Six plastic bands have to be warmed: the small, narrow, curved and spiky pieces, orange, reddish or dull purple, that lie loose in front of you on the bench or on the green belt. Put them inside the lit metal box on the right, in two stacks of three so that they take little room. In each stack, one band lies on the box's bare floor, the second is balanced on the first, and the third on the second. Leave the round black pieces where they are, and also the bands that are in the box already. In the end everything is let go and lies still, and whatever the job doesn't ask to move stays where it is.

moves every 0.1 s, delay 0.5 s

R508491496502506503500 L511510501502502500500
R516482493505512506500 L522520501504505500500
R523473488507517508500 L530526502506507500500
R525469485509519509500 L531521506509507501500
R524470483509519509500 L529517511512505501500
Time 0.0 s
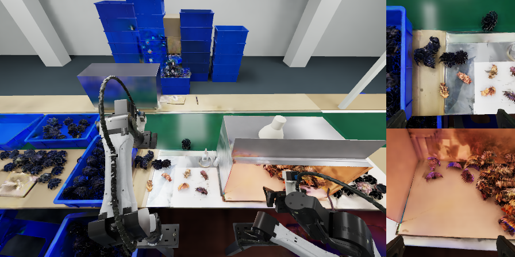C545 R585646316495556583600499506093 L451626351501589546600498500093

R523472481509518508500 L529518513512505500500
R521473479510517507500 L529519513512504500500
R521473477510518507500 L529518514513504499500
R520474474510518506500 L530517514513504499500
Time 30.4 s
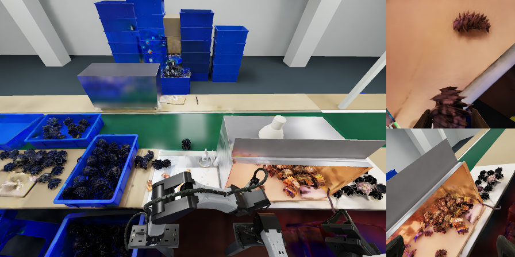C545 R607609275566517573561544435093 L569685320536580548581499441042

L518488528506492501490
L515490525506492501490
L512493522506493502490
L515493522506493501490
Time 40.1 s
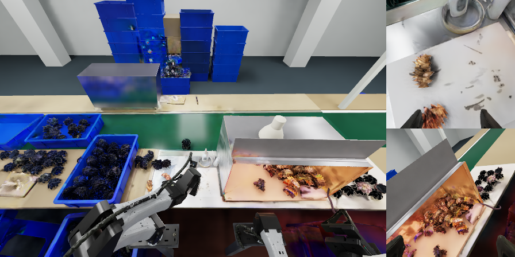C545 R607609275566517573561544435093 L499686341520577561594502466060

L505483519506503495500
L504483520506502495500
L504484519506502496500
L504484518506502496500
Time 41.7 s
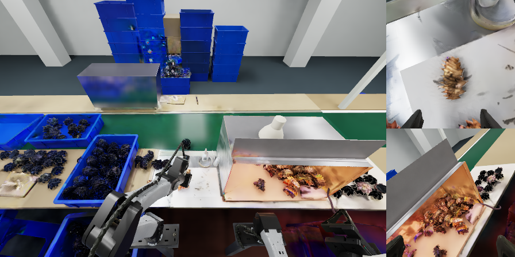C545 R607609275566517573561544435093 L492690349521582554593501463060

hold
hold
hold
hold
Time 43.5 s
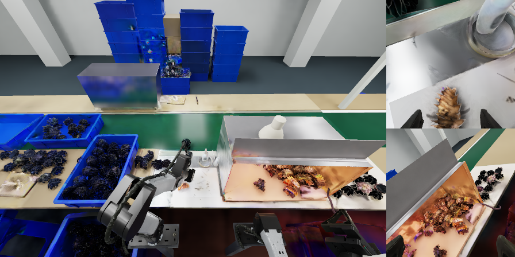C545 R607609275566517573561544435093 L497693359524576560594499465060

L495516495497498502500
L495513494498498502500
L495512494497498502500
L494513493497498503500
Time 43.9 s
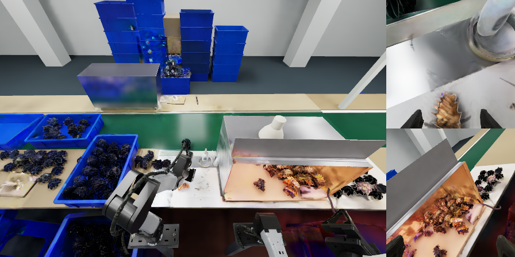C545 R607609275566517573561544435093 L498695360524576561594499465060

L494514492497498503500
L494513492497498503500
L495509494497499502500
L498503498
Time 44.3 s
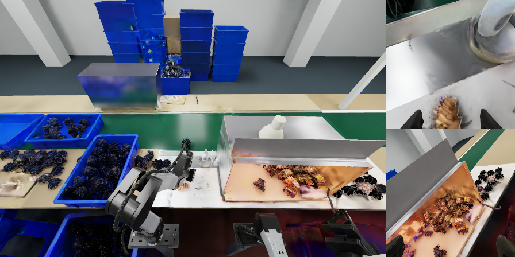C545 R607609275566517573561544435093 L498696361524576561594499465060

hold
hold
L500501499500500500460
L499501499500500500460
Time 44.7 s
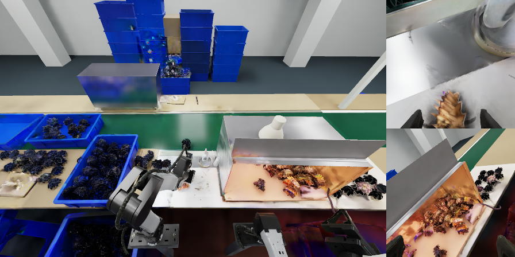C545 R607609275566517573561544435093 L496699359521578559594500466060

L500501499500500500469
L500501499500500500475
L500501499500500500475
L500501499500500500475
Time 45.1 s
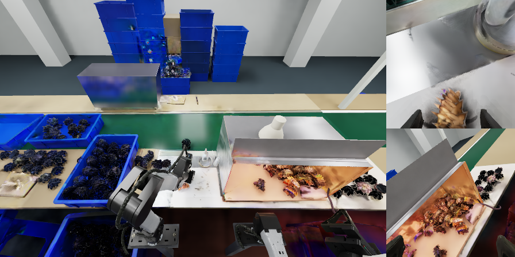C545 R607609275566517573561544435093 L496699359521578559594500466041

L501486498
L502471497
L507462489501501500490
L514455485503503499490
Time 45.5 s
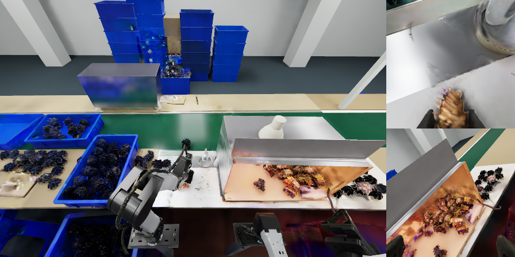C545 R607609275566517573561544435093 L496699359521578559594500467037

L518463476502503499490
L517472469501503500490
L517479466500502500490
L516481466501501500490
L515485465502500500490
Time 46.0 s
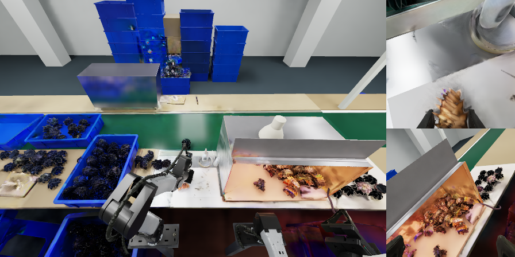C545 R607609275566517573561544435093 L498691356523576560594500465037

L515488465502500500490
L514492465502499500490
L512495466502498500490
L512496468502498500490
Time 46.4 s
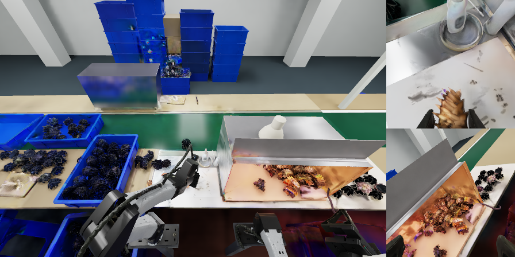C545 R607609275566517573561544435093 L506683346528575560591499458037

L513495470503497500490
L515495471503497499490
L518493472503496499490
L522491475503496499490
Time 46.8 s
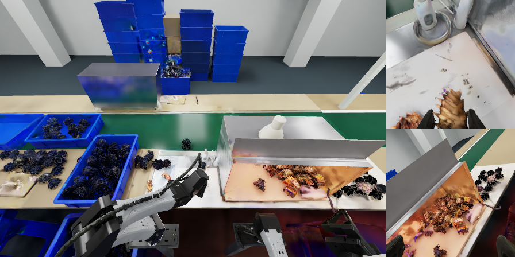C545 R607609275566517573561544435093 L515680333533573560588500452037

L526487477503496497490
L528487480503495497490
L529488481503495497490
L533489484502494498490
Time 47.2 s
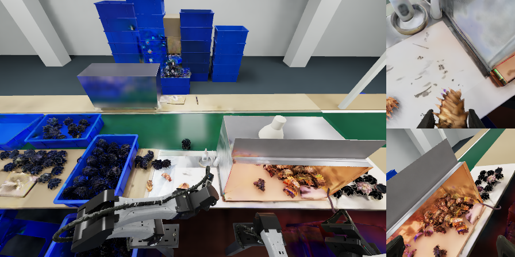C545 R607609275566517573561544435093 L522682319534573559586502448037

L535490486501494499490
L538491493500492500490
L539492499498491501490
L537494511497488503490
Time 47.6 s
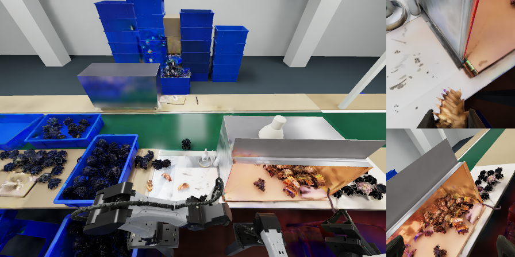C545 R607609275566517573561544435093 L532681311535572560585501448037

L534495519495485504490
L529498526494483505490
L524501529493482505490
L522504528493484505490
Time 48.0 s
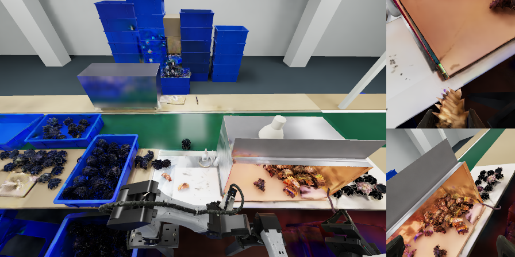C545 R607609275566517573561544435093 L546681308532573560588500453037

L521505527492484505490
L522504526493486505490
L528501524494488502490
L529498521496493502490
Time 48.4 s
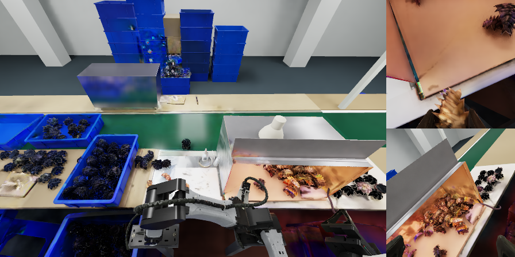C545 R607609275566517573561544435093 L558680315523576561594499467037

L525497521498496504490
L525496520499500505490
L526495520500503505490
L524493518501508506490
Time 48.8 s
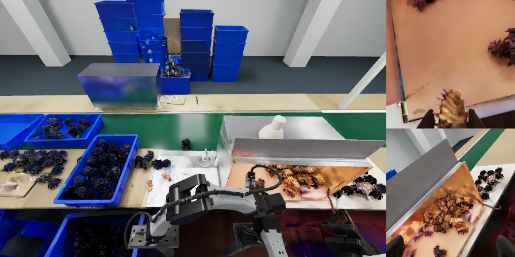C545 R607609275566517573561544435093 L569682325512579560598499482037

L520492515501510506490
L516493512501511506490
L510496507500509506490
L508501506500508506490
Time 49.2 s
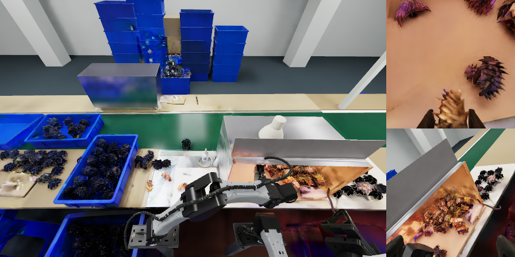C545 R607609275566517573561544435093 L581680332512579560599496485037

L508504505500508505490
L508505506500508505490
L509504506500507503490
L511501506500506502490
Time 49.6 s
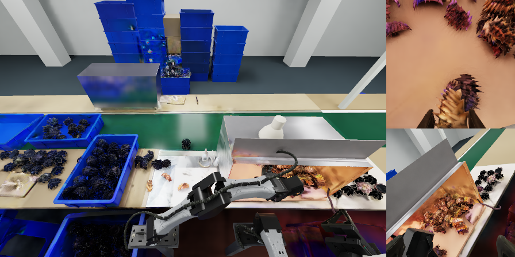C545 R607609275566517573561544435093 L588677336516577561597497478037

L512500506500506501490
L512500506500506500490
L510501506500505501490
L507501505500504501490
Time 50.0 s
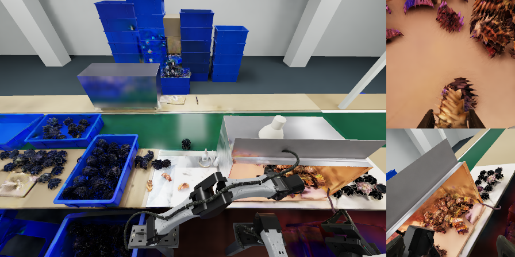C545 R607609275566517573561544435093 L590679337517578560596501472037

L505500503500503501490
L503500502
L502499502
L502500502
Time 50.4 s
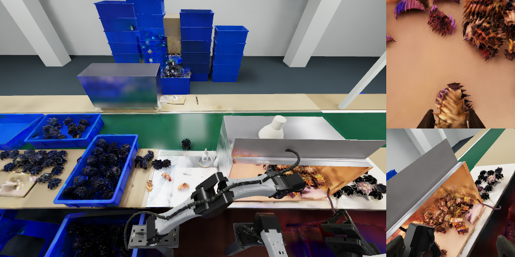C545 R607609275566517573561544435093 L593680339520578560595501468037

L502499502
L502499502
hold
hold
